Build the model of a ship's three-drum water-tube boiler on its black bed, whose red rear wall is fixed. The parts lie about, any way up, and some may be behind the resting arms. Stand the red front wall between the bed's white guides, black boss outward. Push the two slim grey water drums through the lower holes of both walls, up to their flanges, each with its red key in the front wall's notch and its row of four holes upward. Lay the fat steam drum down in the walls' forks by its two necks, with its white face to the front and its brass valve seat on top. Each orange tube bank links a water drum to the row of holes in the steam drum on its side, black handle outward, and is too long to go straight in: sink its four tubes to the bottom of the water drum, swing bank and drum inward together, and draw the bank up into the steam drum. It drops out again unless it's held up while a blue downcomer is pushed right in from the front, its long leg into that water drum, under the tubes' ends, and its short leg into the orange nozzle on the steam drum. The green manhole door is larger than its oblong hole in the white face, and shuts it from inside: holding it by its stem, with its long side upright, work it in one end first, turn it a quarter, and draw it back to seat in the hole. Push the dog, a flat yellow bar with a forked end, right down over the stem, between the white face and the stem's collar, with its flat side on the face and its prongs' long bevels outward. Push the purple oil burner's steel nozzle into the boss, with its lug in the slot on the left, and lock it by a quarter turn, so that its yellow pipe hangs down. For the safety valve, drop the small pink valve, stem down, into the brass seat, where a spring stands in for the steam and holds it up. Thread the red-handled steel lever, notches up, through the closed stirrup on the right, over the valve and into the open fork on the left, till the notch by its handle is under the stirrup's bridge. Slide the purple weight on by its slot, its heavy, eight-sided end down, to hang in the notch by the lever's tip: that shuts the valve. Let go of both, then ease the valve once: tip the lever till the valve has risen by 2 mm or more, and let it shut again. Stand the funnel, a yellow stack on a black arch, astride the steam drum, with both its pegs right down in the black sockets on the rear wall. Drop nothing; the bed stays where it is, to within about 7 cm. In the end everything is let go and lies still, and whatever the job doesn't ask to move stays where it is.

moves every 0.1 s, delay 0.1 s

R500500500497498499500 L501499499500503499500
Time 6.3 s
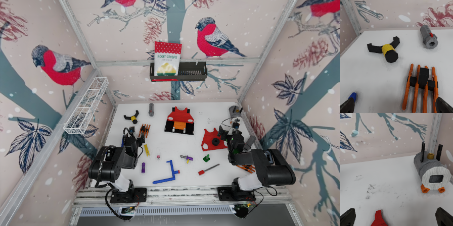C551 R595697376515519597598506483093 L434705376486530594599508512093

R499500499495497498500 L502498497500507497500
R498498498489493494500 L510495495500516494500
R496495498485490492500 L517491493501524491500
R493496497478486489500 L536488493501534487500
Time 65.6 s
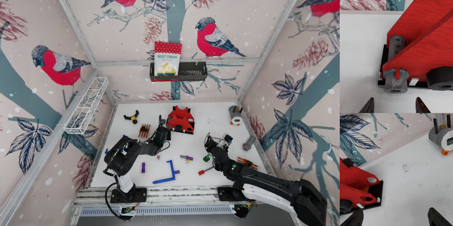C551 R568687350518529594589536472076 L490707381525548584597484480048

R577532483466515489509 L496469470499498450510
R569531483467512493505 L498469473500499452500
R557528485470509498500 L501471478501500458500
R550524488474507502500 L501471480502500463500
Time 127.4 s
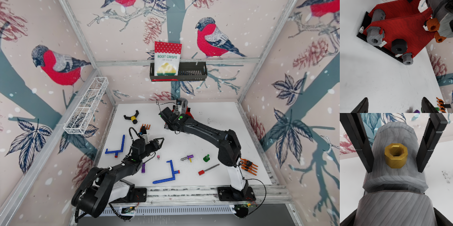C551 R513675390523552582596499474078 L481698356562535570563424483060

R499502501
R499503501
R500503501
R499503501
R499503501
R500503501
R500503501
R500503501
R500503501
R500503501
R500503501
R499503500
R499503500
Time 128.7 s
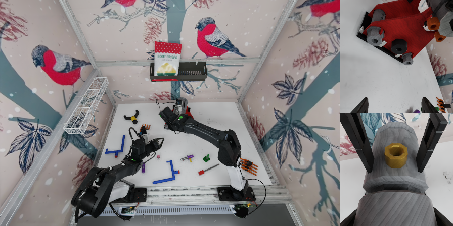C551 R512674391522552583596500474078 L481698356562535570563424483060

R500503500
R500503500
R499503499
R499503498
R499503498
R499503498
R499503498
R499503498
R499503498
R499503498
R499503498
R499503498
R499503498
R500503499
R500503499
R501502500
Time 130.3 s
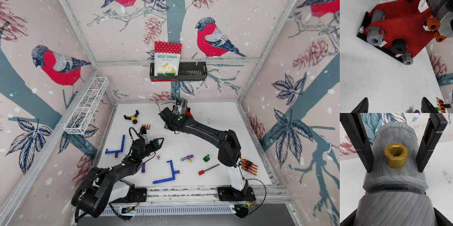C551 R512675390522552583596500474078 L481698356562535570563424483060

R501502500
R501502500
R501502500
R501502500
R501502500
R501502500
R501502500
R501502500
R500502500
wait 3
R500504500
R500508500498500499490
R499511499
R499512499497499499490
R498515499497499499490
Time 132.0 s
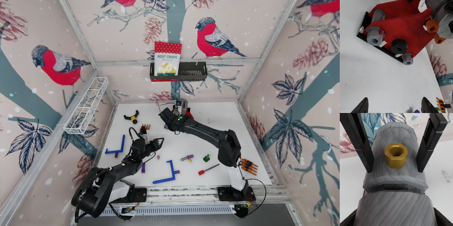C551 R513675390523552582596499474078 L481698356562535570563424483060

R498518499497499499490
R497519499497499499490
R498521499497499499490
R498523499497499499490
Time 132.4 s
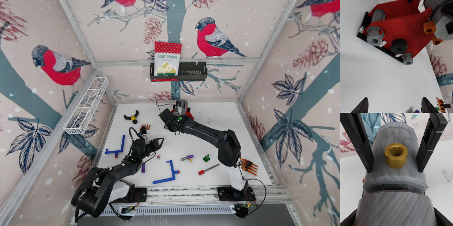C551 R513677390523552582596499473078 L481698356562535570563424483060

R498525499497499499490
R499525499496499499490
R499526499495498499490
R498525499495498499490
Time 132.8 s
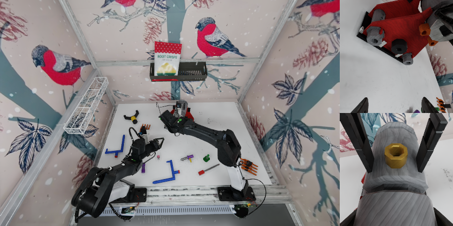C551 R513680390524551583596499473078 L481698356562535570563424483060

R498525499495498500490
R499523499495498499490
R499521499495499499490
R500519498495499499490
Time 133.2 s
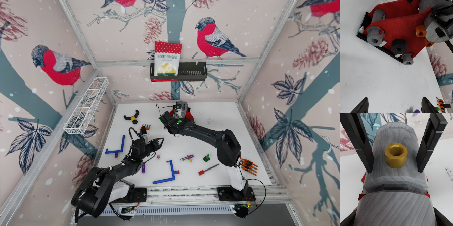C551 R512682390523550583596500473078 L481698356562535570563424483060

R500518498495499499490
R500519498494499499490
R500518498494499499490
R500518498494499499490
R500518498494499499490
R500518498494499499490
R500518498494499499490
R500518498495499499490
R499518498495498498490
R499517497495498498490
R499517497495498498490
R499517497495498498490
R499518497495498498490
R499518497495498498490
R499517497495498498490
R500516497495498498490
